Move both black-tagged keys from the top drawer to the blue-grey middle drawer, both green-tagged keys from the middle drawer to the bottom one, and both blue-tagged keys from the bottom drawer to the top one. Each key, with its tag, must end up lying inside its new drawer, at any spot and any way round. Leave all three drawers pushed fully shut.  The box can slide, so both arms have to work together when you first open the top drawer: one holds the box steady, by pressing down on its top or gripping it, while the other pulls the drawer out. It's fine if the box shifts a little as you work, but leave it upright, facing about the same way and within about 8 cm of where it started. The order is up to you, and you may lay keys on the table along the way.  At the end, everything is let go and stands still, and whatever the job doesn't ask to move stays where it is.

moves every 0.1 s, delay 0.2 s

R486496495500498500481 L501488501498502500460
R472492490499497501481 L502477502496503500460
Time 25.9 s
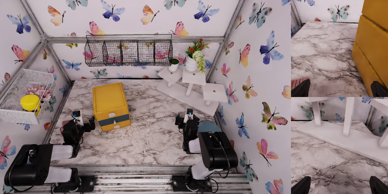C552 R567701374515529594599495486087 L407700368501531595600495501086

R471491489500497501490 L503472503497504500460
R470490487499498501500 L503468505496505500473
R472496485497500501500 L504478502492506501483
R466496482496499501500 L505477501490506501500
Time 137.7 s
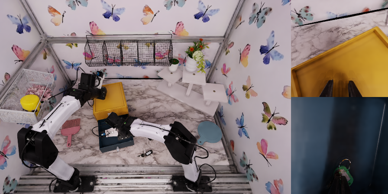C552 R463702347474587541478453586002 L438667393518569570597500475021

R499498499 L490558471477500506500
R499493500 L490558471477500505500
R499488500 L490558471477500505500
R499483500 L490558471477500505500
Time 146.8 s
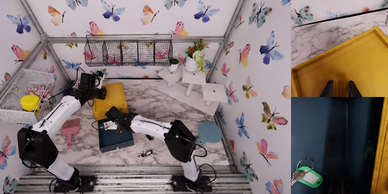C552 R460696358470580552483442580002 L438667393518569570597500475020

R501531498496498496500 L490558471477500506500
R501530497496498496500 L490558471477500506500
R501528497496498496500 L490558471477500505500
R502528497496498496500 L490558471477500505500
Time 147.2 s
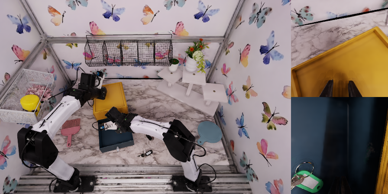C552 R460697358470580552483442580002 L438667393518569570597500475020

R502527496496498496500 L490558471477500505500
R502527496496498496500 L490558471477500505500
R502527496496498496500 L490558471477500505500
R502527496496498496500 L490558471477500505500
R502527496496498496500 L490558471477500506500
R502524497497498497500 L490558471477500506500
R501514498498498498500 L490558471477500505500
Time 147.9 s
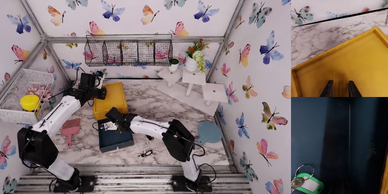C552 R460700358470581551482443580002 L438667393518569570597500475020

R500506499 L490558471477500505500
R501506497 L490558471477500505500
R501506497 L490558471477500505500
R501506497 L490558471477500505500
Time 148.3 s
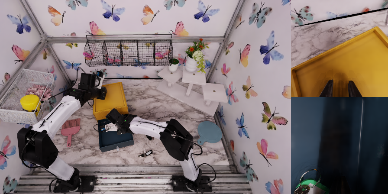C552 R460703358471582550481444581002 L438667393518569570597500475020

R501506497 L490558471477500505500
R501506497 L490558471477500506500
R501506497 L490558471477500506500
R501506497 L490558471477500505500
R501505497 L490558471477500505500
R501505497 L490558471477500505500
R501505497 L490558471477500505500
R501505497 L490558471477500505500
R501505497 L490558471477500505500
R501505497 L490558471477500505500
R501505497 L490558471477500506500
R501505497 L490558471477500506500
R502503497 L490558471477500505500
R502501497 L490558471477500505500
R503501493 L490558471477500505500
R504502489 L490558471477500505500
R505502486 L490558471477500505500
R506502482 L490558471477500505500
R507502478498500498500 L490558471477500505500
R507502475498500497500 L490558471477500506500
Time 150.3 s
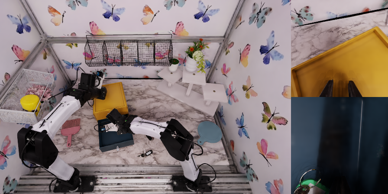C552 R460703358470581550481443580002 L438667393518569570597500475020

R508502474498500497500 L490558471477500506500
R508502473497500497500 L490558471477500505500
R508502477497500497500 L490558471477500505500
R508502481496501496500 L490558471477500505500
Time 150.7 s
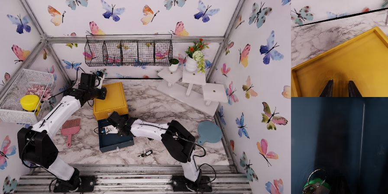C552 R460703356469580552482442579001 L438667393518569570597500475020

R508497486496501496500 L490558471477500505500
R507492488496500496500 L490558471477500505500
R507485488497500496500 L490558471477500505500
R507478489497500496500 L490558471477500506500
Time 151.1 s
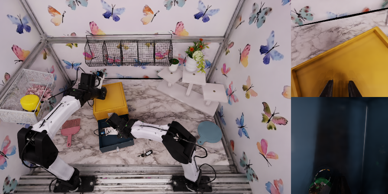C552 R460703353468580551483442580001 L438667393518569570597500475020

R506478491499500497500 L490558471477500506500
R504479493 L490558471477500505500
R501479496 L490558471477500505500
R501479497 L490558471477500505500
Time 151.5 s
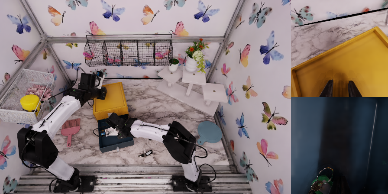C552 R462703351472584547479447582001 L438667393518569570597500475020

R501479497 L490558471477500505500
R501479497502501502500 L490558471477500505500
R500479498502501502500 L490558471477500505500
R501479497502501501500 L490558471477500505500
R500479497502501502500 L490558471477500506500
R500479498502501502500 L490558471477500506500
R501471497498500501500 L490558471477500505500
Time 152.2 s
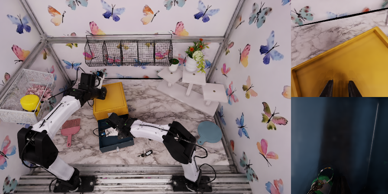C552 R462703351472584547479447582001 L438667393518569570597500475020

R502464496494499500500 L490558471477500505500
R502464496488498500500 L490558471477500505500
R501468500485498501500 L490558471477500505500
R505478500482498499500 L490558471477500505500
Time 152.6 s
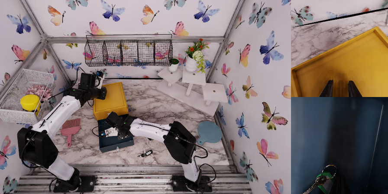C552 R463702349474587542476452584001 L438667393518569570597500475020

R508486498480497496500 L490558471477500505500
R507486494479496496500 L490558471477500505500
R506484492479495497500 L490558471477500506500
R507483491481495497500 L490558471477500506500
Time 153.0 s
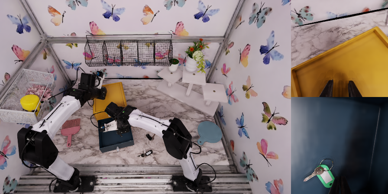C552 R462698349474594521474472592001 L438667393518569570597500475020

R508483492482495497500 L490558471477500505500
R508483492486496497500 L490558471477500505500
R507483493489497498500 L490558471477500505500
R507482493494497499500 L490558471477500505500
